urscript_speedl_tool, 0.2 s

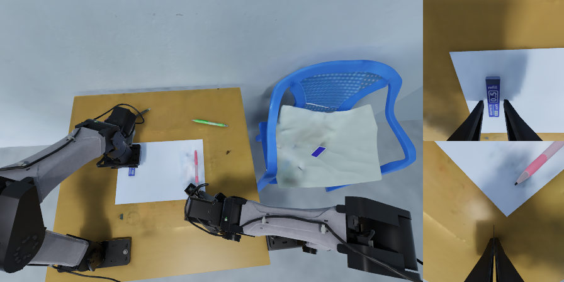R 35 717 37, -15 98 14, 63 -1 78, 3. L -240 711 191, -1 100 -1, 100 1 5, 34. Camera 729, 4 93 36, 100 -5 0

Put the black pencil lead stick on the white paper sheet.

speedl(in_tool([0.000, 0.000, 0.000, 0.00, 0.02, 0.01]), a=5) # right
rq_move(255) # right
speedl(in_tool([0.000, 0.000, 0.000, 0.00, 0.00, 0.00]), a=5) # left
rq_move(157) # left
